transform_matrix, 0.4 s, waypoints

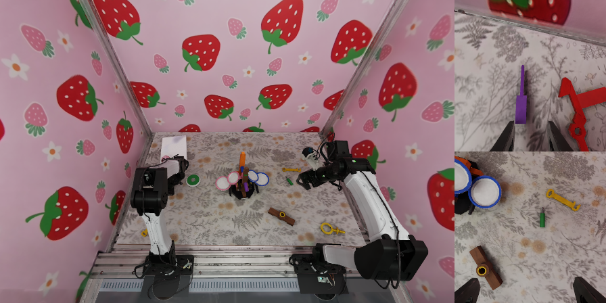R 289 -279 206, 40 21 -89, 44 -90 -2, 92. L 312 410 34, -11 68 -72, 98 21 5, 34. Camera -118 62 886, 63 0 -78, -1 -100 -1
right matrix: 0.807 0.438 0.396 0.289 0.384 -0.899 0.212 -0.279 0.448 -0.019 -0.894 0.206; gripper: 0.092
left matrix: -0.190 0.976 -0.111 0.312 0.701 0.214 0.680 0.410 0.687 0.051 -0.725 0.034; gripper: 0.034

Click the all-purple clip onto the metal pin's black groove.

right matrix: 0.803 0.443 0.398 0.290 0.388 -0.896 0.215 -0.279 0.452 -0.019 -0.892 0.205; gripper: 0.093
left matrix: -0.145 0.979 -0.143 0.301 0.691 0.204 0.694 0.407 0.708 0.002 -0.706 0.035
